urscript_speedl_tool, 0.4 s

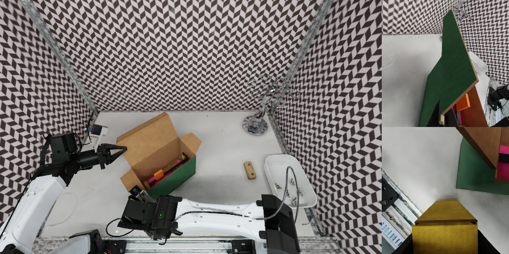R -139 663 145, -31 91 29, 68 0 74, 63. L -261 547 341, 84 27 47, 54 -50 -67, 4. Camera 797, -1 77 64, 100 1 0

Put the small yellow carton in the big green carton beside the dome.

speedl(in_tool([0.031, 0.010, -0.132, 0.00, 0.00, 0.00]), a=5) # right
rq_move(94) # right
speedl(in_tool([-0.016, -0.058, -0.002, -0.15, 0.04, -0.66]), a=5) # left
rq_move(255) # left
